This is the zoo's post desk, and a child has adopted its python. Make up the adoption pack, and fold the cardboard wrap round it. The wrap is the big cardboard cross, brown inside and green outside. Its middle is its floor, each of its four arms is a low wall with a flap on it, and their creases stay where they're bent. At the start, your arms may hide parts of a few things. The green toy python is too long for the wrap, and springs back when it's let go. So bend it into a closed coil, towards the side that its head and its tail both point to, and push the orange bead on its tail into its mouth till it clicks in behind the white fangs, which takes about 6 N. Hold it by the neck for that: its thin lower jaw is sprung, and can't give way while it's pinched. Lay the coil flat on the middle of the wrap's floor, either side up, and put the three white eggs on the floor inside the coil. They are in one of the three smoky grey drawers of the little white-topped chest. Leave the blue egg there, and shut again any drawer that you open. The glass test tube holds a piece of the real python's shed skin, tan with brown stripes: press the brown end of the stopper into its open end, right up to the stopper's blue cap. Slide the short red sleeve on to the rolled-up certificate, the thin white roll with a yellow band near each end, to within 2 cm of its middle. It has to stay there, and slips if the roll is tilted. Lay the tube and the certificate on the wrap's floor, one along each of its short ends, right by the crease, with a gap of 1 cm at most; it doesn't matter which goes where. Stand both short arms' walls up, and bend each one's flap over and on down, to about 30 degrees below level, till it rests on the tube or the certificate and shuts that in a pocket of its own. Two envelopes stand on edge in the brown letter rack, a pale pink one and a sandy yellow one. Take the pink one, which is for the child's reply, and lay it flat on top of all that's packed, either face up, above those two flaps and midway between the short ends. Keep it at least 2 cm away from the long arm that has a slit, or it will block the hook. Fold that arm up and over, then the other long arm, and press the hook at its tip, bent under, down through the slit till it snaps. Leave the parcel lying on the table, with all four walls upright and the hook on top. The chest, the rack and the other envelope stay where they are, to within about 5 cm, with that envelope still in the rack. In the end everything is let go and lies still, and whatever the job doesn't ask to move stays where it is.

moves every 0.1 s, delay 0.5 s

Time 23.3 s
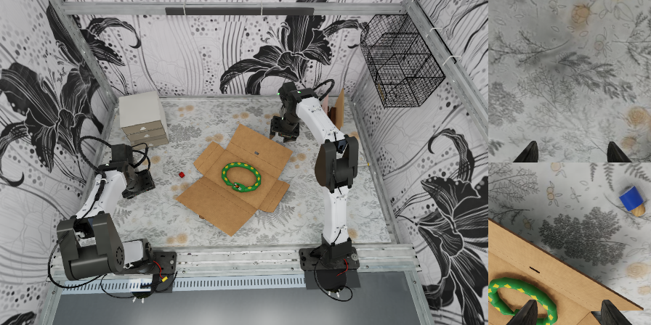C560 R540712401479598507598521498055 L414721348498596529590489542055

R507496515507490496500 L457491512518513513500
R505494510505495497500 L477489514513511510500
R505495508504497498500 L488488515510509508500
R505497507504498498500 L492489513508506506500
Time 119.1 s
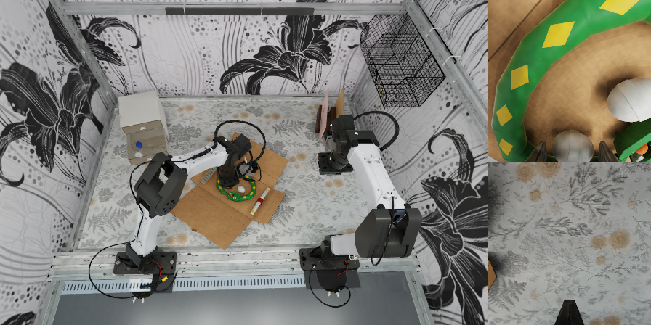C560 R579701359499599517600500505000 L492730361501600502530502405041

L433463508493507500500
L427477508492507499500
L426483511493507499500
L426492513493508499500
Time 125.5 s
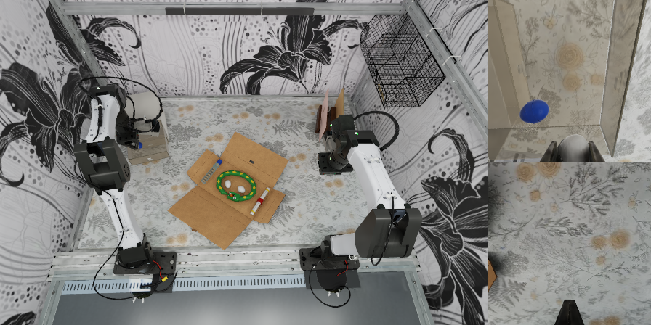C560 R579701359499599517600500505000 L404708386502600495529494404024

L498506499
L498506499
L498506500
L498506500
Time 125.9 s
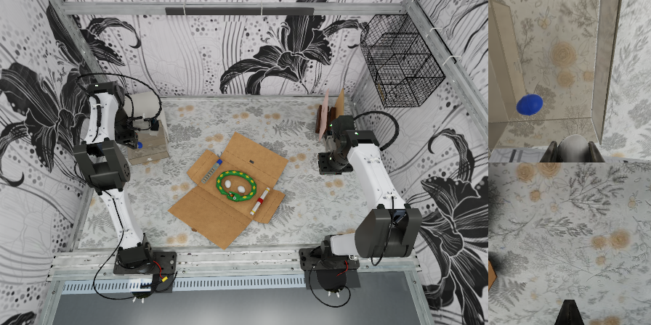C560 R579701359499599517600500505000 L405704384503600493529492405024

L498505500
L499503500
hold
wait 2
L511497499501495501500
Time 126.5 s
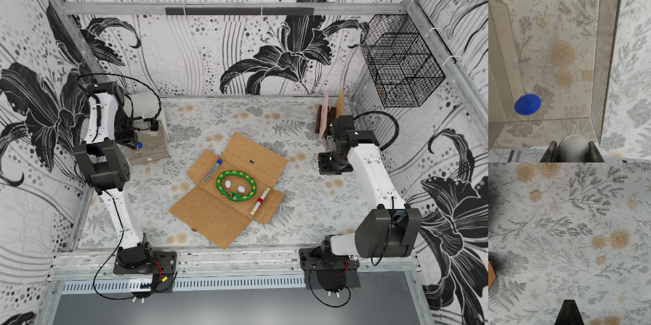C560 R579701359499599517600500505000 L404705384503600491529491405024

L522494497501489501500
L546487490501479501500
L566477485503471502500
L580470482505465502500
L583468481507461502500
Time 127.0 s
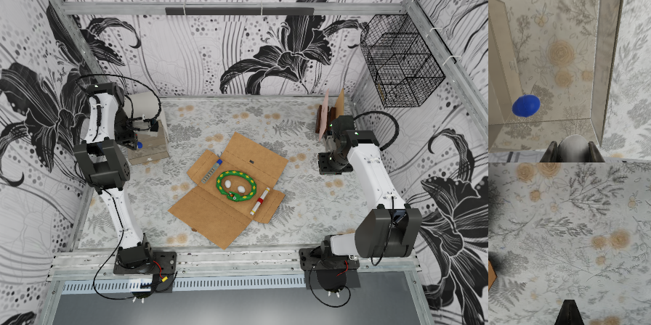C560 R579701359499599517600500505000 L404706384503600491529490405024

L581478480506457502500
L580487480505455502500
L580494481505453502500
L580496483505453502500
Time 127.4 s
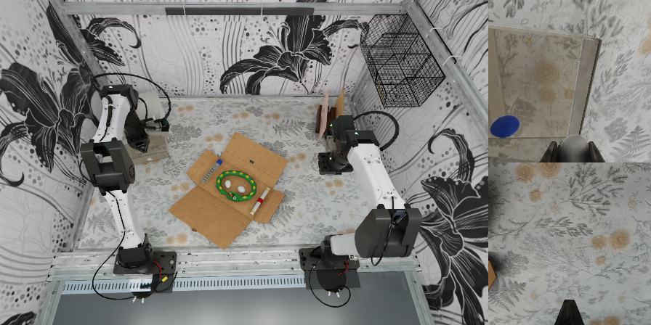C560 R579701359499599517600500505000 L414706381503599487541487410024

L579500484507454501500
L579503486507455501500
L573518489508457500500
L568534493507459500500
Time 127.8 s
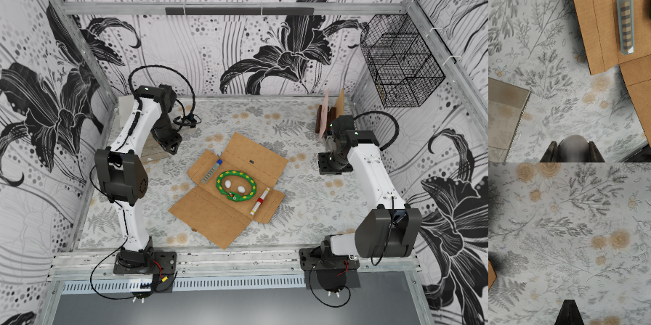C560 R579701359499599517600500505000 L443699375503600491567492426024

L563552496506463500500
L559564498505465501500
L549563500505471501500
L541557503506476501500
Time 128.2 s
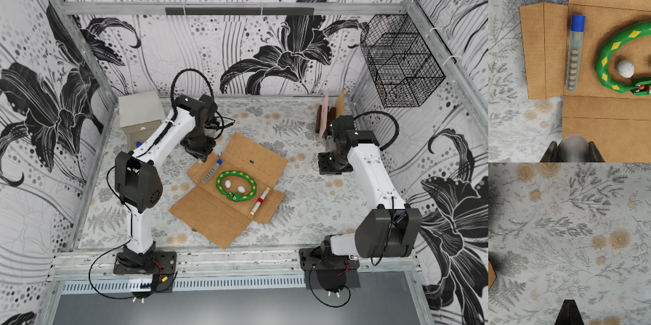C560 R579701359499599517600500505000 L473701368502600495591496458024

L525544506507483500500
L512534509507489500500
L503522509506493500500
L501515509506496501500
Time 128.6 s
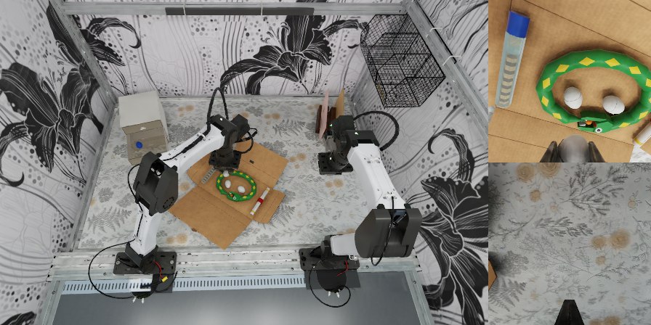C560 R579701359499599517600500505000 L491713363502600495599497483024

L501510508505497501500
L499508506504498502500
L498507504504498503500
L497506504504498503500
